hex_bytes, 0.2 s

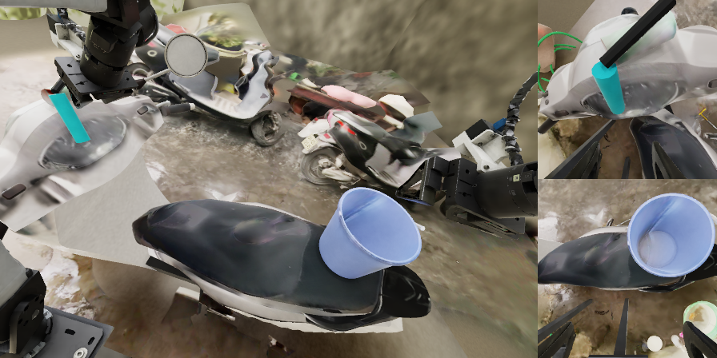R 335 189 204, 10 88 47, 97 2 -23, 93. L -270 317 408, -45 87 19, 54 10 83, 48. Camera 1504, 23 70 67, 95 -32 0

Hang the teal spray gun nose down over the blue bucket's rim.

8008008008008008000007F780D85A8377FA7B37F5
